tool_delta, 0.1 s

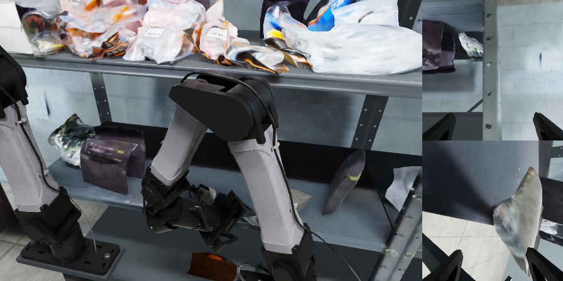R 72 511 478, 75 57 34, 52 -82 23, 76. L -547 301 575, 18 58 80, -97 -3 24, 92. Camera 531, 0 51 86, 100 0 0

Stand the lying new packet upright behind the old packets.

R482520503491492492501
